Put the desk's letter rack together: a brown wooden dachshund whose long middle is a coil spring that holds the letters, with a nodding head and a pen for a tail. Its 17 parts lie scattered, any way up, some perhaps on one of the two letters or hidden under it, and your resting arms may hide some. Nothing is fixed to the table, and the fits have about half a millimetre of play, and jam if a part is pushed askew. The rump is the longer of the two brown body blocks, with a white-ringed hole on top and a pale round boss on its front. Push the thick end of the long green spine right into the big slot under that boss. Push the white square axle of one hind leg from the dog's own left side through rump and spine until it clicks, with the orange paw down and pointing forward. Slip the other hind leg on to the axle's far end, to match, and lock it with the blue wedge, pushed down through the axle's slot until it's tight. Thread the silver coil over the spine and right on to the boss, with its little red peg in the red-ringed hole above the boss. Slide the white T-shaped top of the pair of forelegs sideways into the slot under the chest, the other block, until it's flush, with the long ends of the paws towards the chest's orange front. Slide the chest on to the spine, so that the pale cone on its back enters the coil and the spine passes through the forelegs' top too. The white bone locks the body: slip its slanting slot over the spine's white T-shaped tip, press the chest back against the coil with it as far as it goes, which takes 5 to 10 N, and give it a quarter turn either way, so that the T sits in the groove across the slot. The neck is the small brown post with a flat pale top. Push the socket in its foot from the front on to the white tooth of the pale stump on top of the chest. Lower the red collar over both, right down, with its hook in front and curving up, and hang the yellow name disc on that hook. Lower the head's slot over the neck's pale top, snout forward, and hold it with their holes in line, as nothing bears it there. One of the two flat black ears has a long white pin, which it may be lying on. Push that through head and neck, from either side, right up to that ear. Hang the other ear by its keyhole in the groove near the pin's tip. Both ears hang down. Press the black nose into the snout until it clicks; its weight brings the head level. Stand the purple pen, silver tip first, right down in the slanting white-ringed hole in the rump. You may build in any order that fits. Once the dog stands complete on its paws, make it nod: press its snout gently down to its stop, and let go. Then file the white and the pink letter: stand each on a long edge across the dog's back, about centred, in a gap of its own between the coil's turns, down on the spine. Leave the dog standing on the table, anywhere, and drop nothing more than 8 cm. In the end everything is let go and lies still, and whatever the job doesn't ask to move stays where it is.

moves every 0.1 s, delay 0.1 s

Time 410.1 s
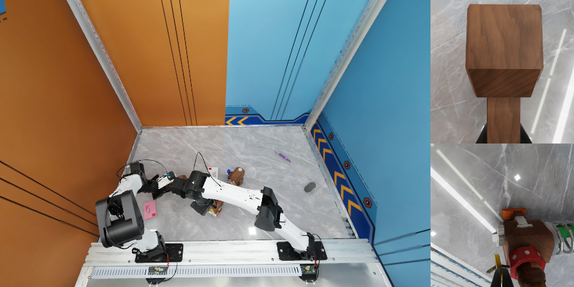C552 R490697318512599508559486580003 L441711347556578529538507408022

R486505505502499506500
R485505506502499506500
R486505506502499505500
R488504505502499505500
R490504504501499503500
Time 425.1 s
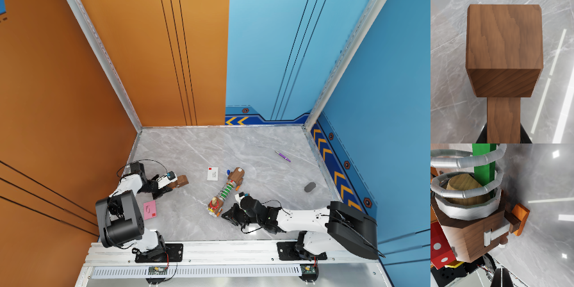C552 R505709312421559517554579472003 L442711347556578529538507408022

R515491497 L518480504492496505490
R524492503500502496500 L523471503490494507490
R532496510501505493500 L525469500488492508490
R543505528503511486500 L525469495487489509490
R552513541504516481500 L523470491487487509490
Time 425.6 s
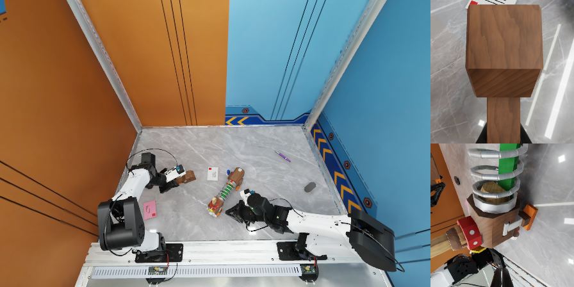C552 R512701316422557524551581472003 L454701350551583522537502407022

R560518551504520476500 L521470487489486510490
R561516553505521475500 L520469486490485510490
R563509550505520474511 L519469485493485510490
R565506547505519474511 L518469484494484510490
R571506541502519473518 L516471481496483509490
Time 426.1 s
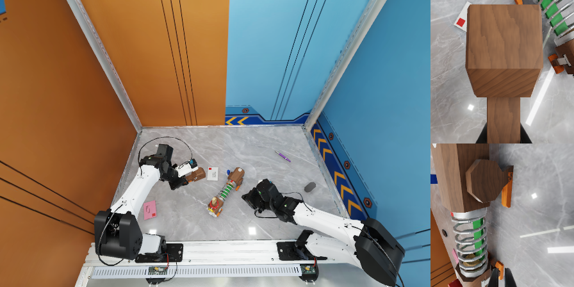C552 R535706337450572548560569459013 L467688344541590516546495411022

R575507535500518472512 L516472480498483509490
R578508527497518470517 L514474479500482508490
R580508521494517470511 L514474479501482508490
R582506513492517470517 L512476479503481507490
R585504508490517471511 L511478479505480506490
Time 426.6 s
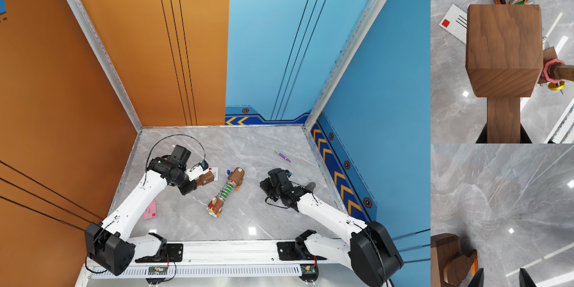C552 R564707351488581557564550441041 L477679332531593516555496417022

R585502499487516471517 L509482480506479504490
R585501493485515472511 L509484481508479502490
R583500485482514473506 L509486483510478500490
R582499479480514474500 L509489484511478498490
R572499477480512478500 L508491485511478496490
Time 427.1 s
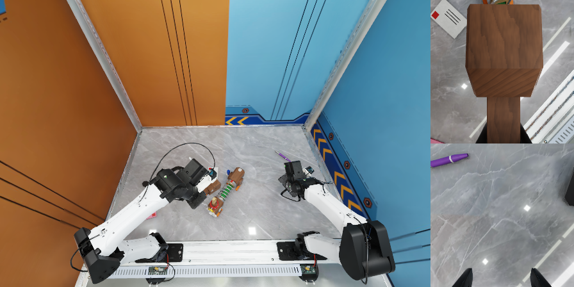C552 R596707351526586544558523421057 L485673318528593523565500424022

R562500476481509481500 L506495486511478494490
R544506482485505486500 L504496491510479493490
R530511489488502491500 L504495496510480492490
R518511495492500494500 L503493505510482493490
R512510498494499496500 L503493510510485494490
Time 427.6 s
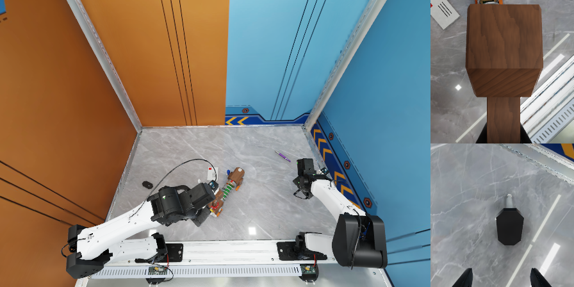C552 R613709347542586529552504415057 L488673306529591530575498434022

R508507497496499497500 L502495514510488495490
R506506496495500497500 L501496516509490497490
R506506494495500498500 L501495516509492497490
R505505494495501498500 L502494516509494497490
R505505494495501498500 L502494516509495498490
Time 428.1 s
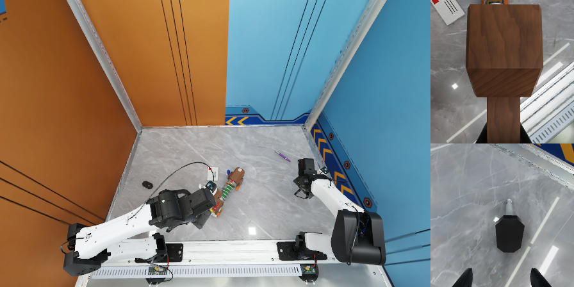C552 R613709348543585530553504415057 L488673306529590532579497438022

R505505494495501498500 L503494516509495498490
R504504494495501499500 L502495514508495498490
R503502495497500499500 L501496512507496499490
R501501496 L500498508505498500490
R500500498 L499498504503499500490
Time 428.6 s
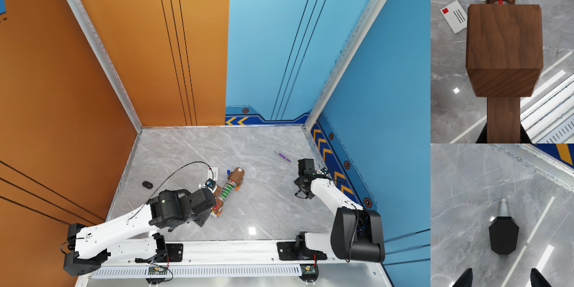C552 R615711347544586527552500415057 L489672309529587539581499441022

hold
hold
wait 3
R502503501
R504507502
R506511504
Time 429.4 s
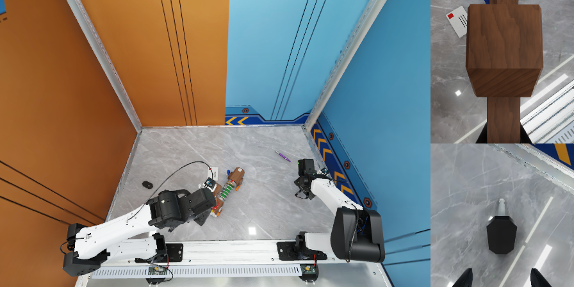C552 R615711346544586526553499415057 L488671310529586541581500442022

R507514506
R506515508
R505514509
R504511510
R504510510
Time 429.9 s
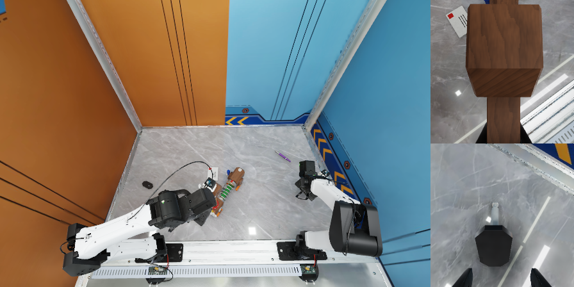C552 R618716346545586525552497415057 L488671310529586541581500442022

R502509509502499502500
R501508508502499502500
R499507507502499503500
R499505506502499503500
R498505505502499503500
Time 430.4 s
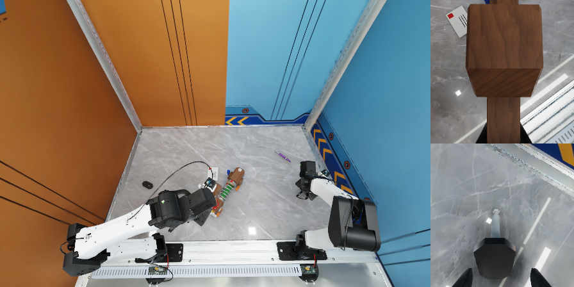C552 R620718347546585525552498414057 L488671310529586541581501442022

R497504505
R497504504
R497504504
R497504503
R498503502
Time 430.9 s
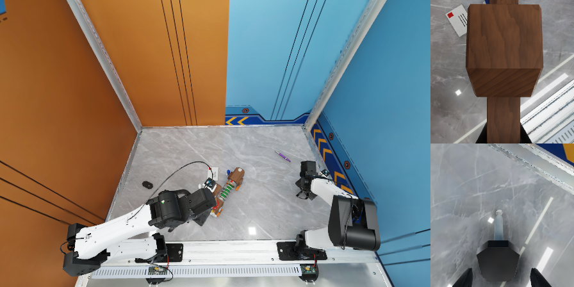C552 R619719348544586526552499415057 L488671310529586541581500442022

hold
hold
hold
hold
R500500500499501499460
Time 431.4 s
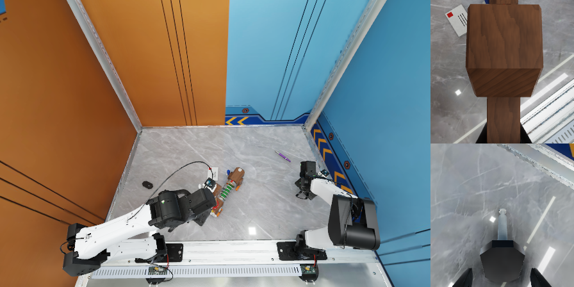C552 R619719349543586527553500415057 L488671310529587541581500442022

R501500499499501499460
R501499500500501499462
R501499499500500499470
R500499500500500499470
R500499499500500499470
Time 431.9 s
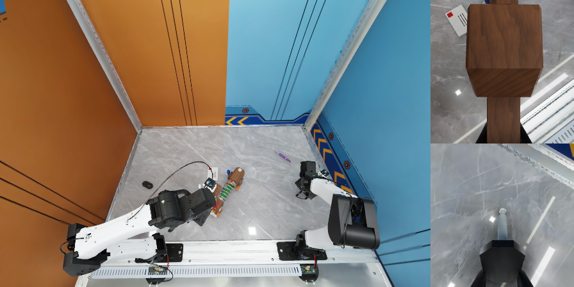C552 R619719349543586527553500415031 L488671310529587541581500442022

hold
R502499499
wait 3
R500496500 L500501501
R500493500 L500503500
R493484503501496499490 L501506500
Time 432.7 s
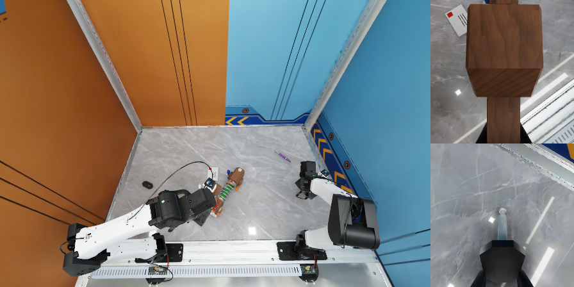C552 R619719348544586526552499415031 L488672310529587541581501442022

R487474508503493499490 L501508501
R466470518507482496490 L503509501
R449470526510473495490 L505508502
R435475526512466494490 L506507502501500497490
R432481520513464493490 L506506503501500497490
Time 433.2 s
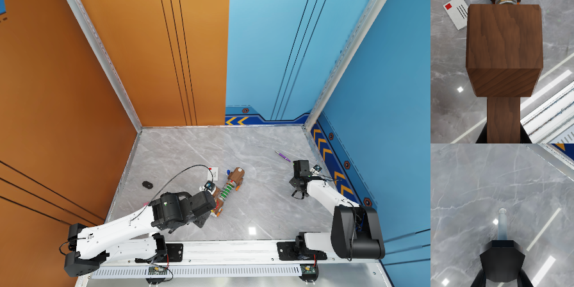C552 R604711353538582542572502430031 L487677309526588540581502442022

R430485513514464493490 L506504502501500497490
R428483511516464494490 L506503502501500497490
R427480507518465496490 L506500502501500496490
R427478503519465498490 L505499502501500496490
R427477495520466499490 L505498502501500497490
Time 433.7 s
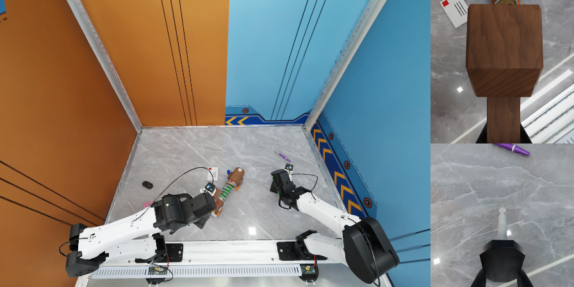C552 R575709352515572567597503474031 L487679309527588540581502442022

R427476489520466500490 L505497502501500497490
R428476481520466502490 L505497502
R430475476521466504490 L505497503
R433474468520466506490 L504498502
R435473463520466507490 L503498501
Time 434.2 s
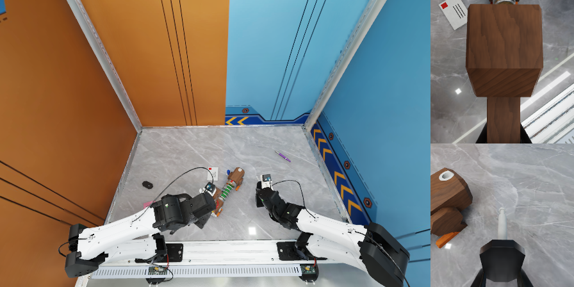C552 R547706340479558579597503524031 L488679309529587540581500442022

R439471457520467510490 L501499501
R443471452519467511490
R450470447518468513490
R454468445517468514490
R462469450515473515490
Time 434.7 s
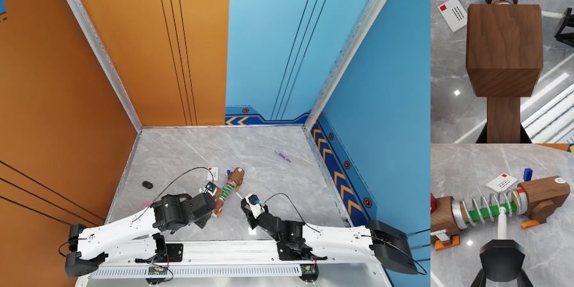C552 R529702320443543570578501563031 L489679310529587540581500441022

R468470456512476514490
R474474476509485512490
R477477492506491511490
R480480501504495509490
R483484501502496507490
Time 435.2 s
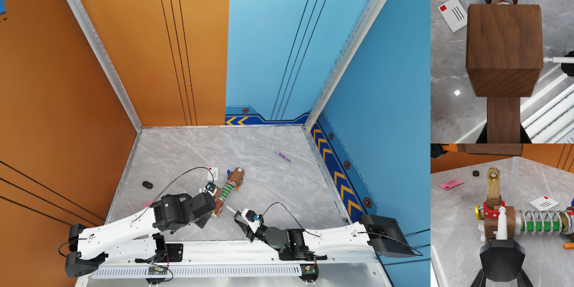C552 R520699308425531559561498579031 L488679310529587540581500441022

R486481499501496508490
R487476497501496510490
R488478497501496509490
R488480497501496509490
R488480497501496508490
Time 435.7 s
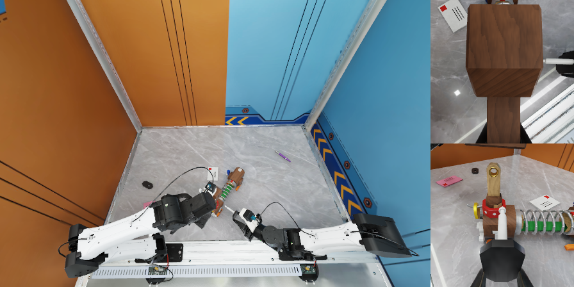C552 R519699308425530558561498579031 L488679310529587540581500441022

R490483498501497507490
R493488498500498505490
R496493499
R498498500
hold
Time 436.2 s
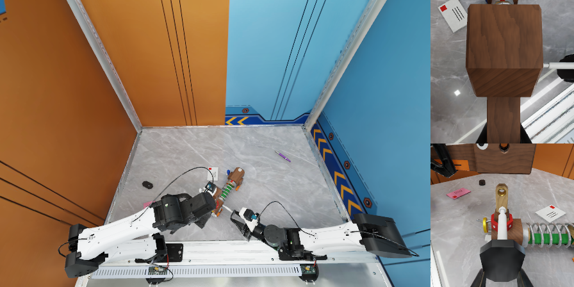C552 R516694308421525556558501581031 L488679310529587540581500441022

hold
R501502500
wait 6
L500503500
L500505499501500499490
L500510499
L500513500
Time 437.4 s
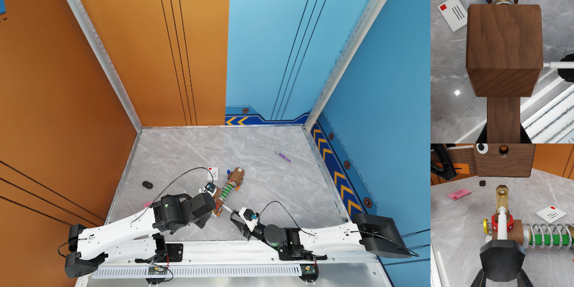C552 R516694308421524556558502581031 L488680309529587540581500441022

L502510501
L504507501
L505502501
L504501501
L503500501
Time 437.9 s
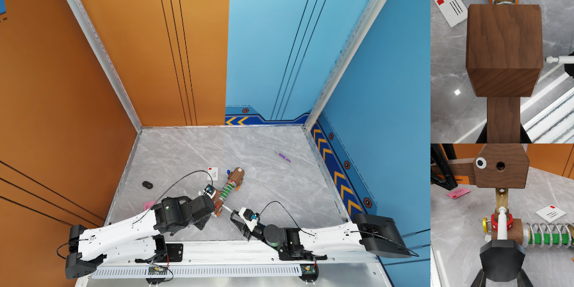C552 R516694308421525556558501581031 L487683309529587540581500441022

L503500501
L502500501
L502500501
L502501501
hold
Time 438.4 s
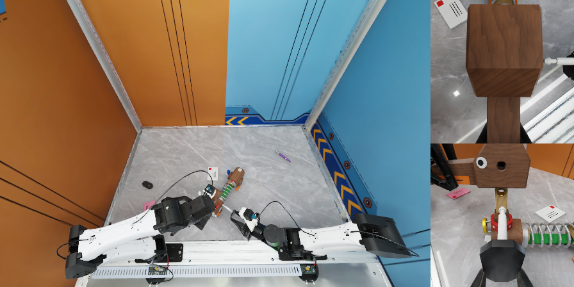C552 R516694308421525556559501581031 L488683309530586541581500441022

hold
hold
hold
hold
hold
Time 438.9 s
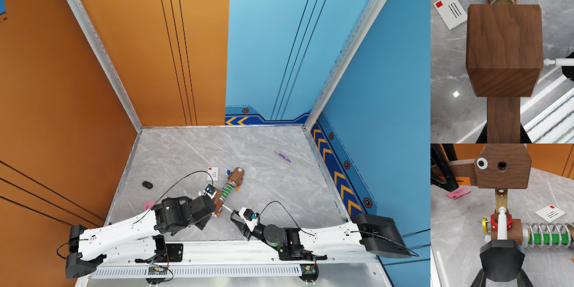C552 R516694308421525556559501581031 L488683310530586541581500441022

hold
L500502500
L500502500
L500502500
L500502500
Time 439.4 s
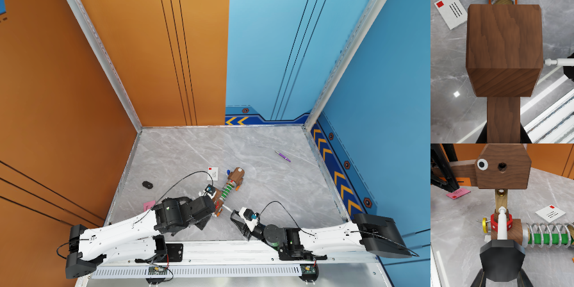C552 R516694308421525556559501581031 L488684310530586541581500441022

hold
L500502500
hold
L500501500
L500502500
hold
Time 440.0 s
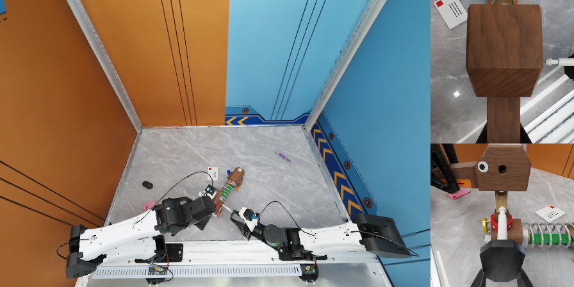C552 R516694308421525556559501581031 L488684310530586541581500441022

hold
L500502500
L500504500
L500508500
L500508500
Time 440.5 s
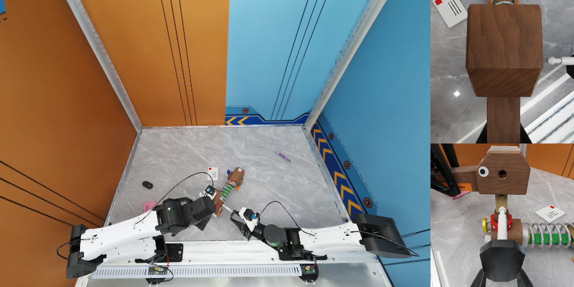C552 R516694308421525556559501581031 L488686310529586541581500441022

L500510500
L501511500
L501511500
L502510501
L502507501
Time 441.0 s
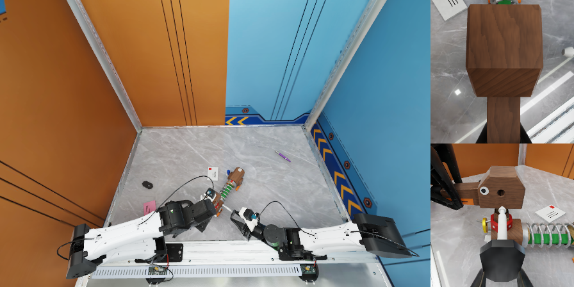C552 R516694308421525556559501581031 L488692309528587541581501441022

L502504501
hold
L502498501
L501498500
L500498500
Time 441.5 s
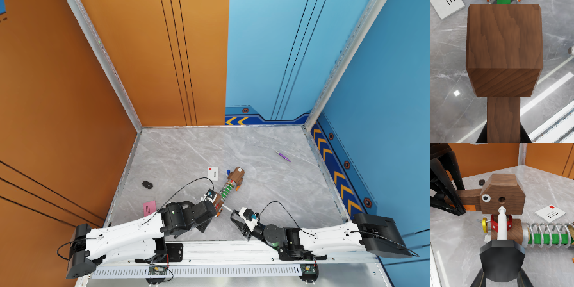C552 R516694308421525556559501581031 L488694310529586541581501441022

hold
hold
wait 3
R498500501
R496501502
R492501505501500499490
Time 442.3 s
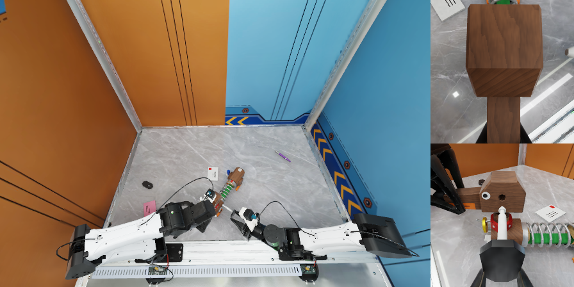C552 R516695308421525556559501581031 L488693310530586541581500441022

R488499507
R487494507
R485488505501499504490
R485484502501498505490
R487485501501498505490
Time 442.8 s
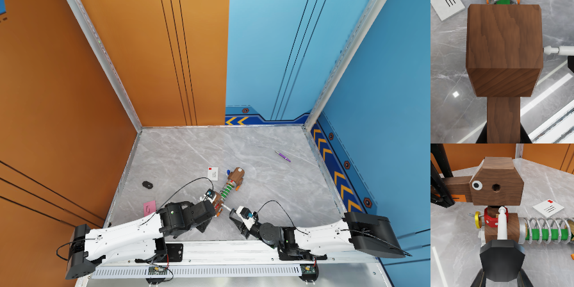C552 R515698310424529558560500580031 L488693310530586541581500441022

R490487500501498504490
R491489500501498503490
R491490500501498503490
R491490500501498503490
R493491500501499502490
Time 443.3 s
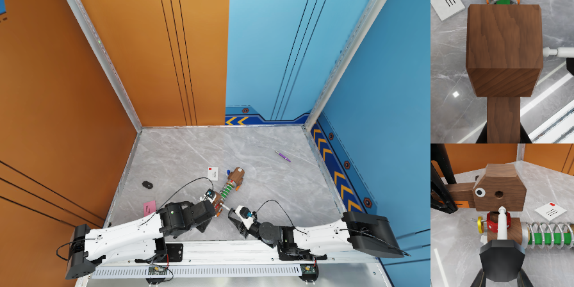C552 R514697310423527557560501580031 L488693310530586541581500441022

R496494500
R498497500
hold
hold
hold
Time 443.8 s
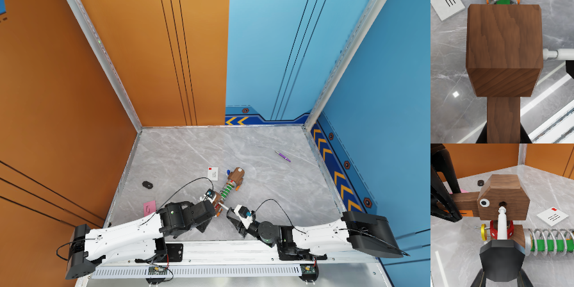C552 R512695310422525557559501581031 L488693310530586541581500441022

hold
R499501500
R499501501
hold
R499500501
hold
R499500502
R499501502
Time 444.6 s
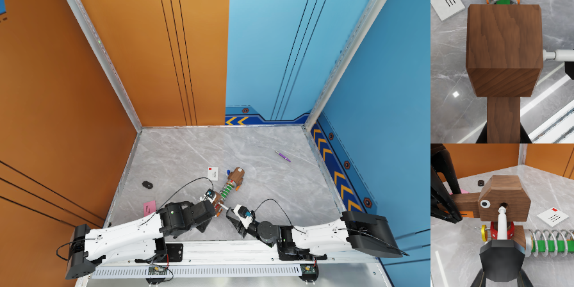C552 R512695311422526557559501581031 L488693310530586541581500441022

hold
R498499500
R498498501
R498498501
hold
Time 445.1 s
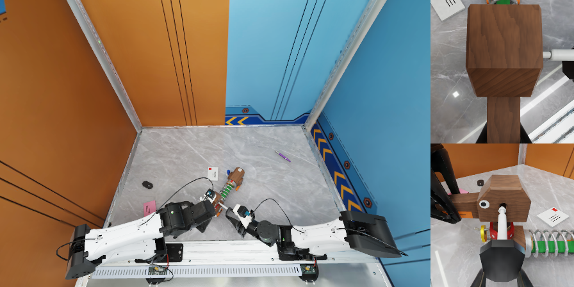C552 R511695311422526557559501581031 L488693310530586541581500441022

hold
R498500502
R496500503
R495500504
R495500503
R497500502
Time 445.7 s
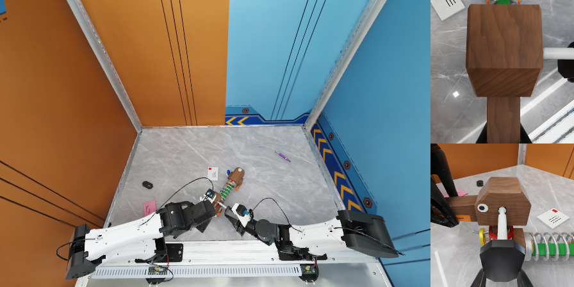C552 R510695312422526557559501581031 L488693310530586541581500441022

hold
hold
hold
hold
R500499500500499501490 L503499499500500499490
R499498500 L505499498499501498490
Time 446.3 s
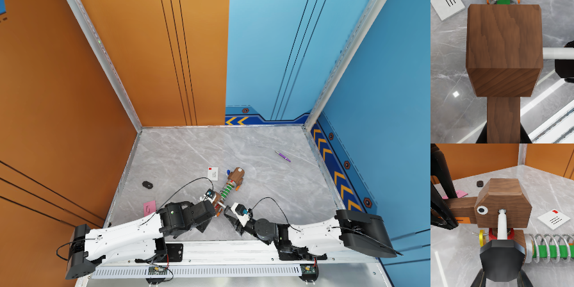C552 R509695312422526557559501581031 L488693310530586541581500441022

R498498501 L505499497
R498497501501500502490 L506499497499502498490
R497497502 L507499497499502497490
R496496503 L507498497499503497490
R495496504 L508498497498503497490
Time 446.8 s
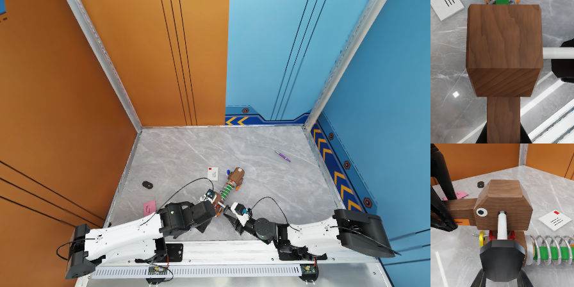C552 R509695313421525557559501581031 L488693309530586541581500441022

R494496504 L508498497498503497490
R494496504 L508498497498502497490
R494496504 L508498496498503497490
R493496505 L508498496498503497490
R491496506 L508499495498503497490
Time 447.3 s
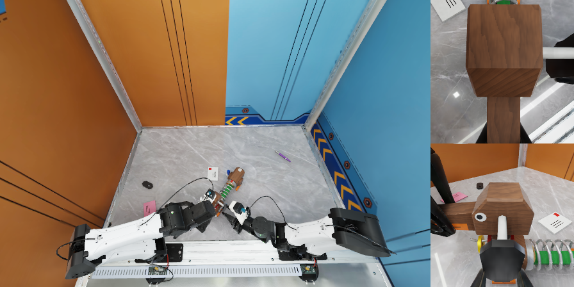C552 R507695315422525557559501581031 L488693309531586541581500441022

R489496507 L507499496498503497490
R488496508 L506499497499502498490
R488497508 L506499497499502498490
R490496506 L505499497499502498490
R491496505 L506499497499502498490
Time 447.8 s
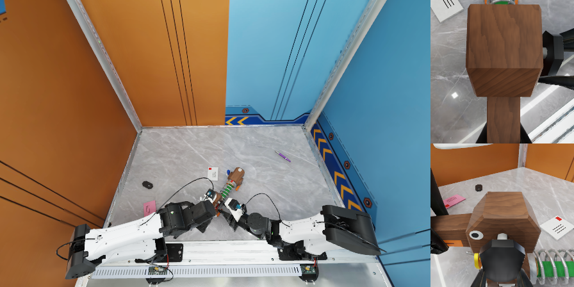C552 R503694317422525557559501581031 L489693309531586541581499441022

R493496504 L506499497499503498490
R492496504 L507499496498503498490
R492495505 L507499496498503497490
R493496504 L507499496498503497490
R495495503 L508498496498503497490
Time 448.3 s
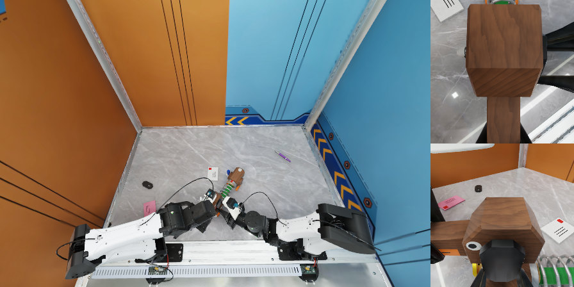C552 R501694319422525557559501581031 L488693310531586541581499441022

R496497502 L505499497499502498490
R497498501 L502500499500501499490
R497499500 L501500500500500500490
R497499500500499500490 L499500500
R497499500
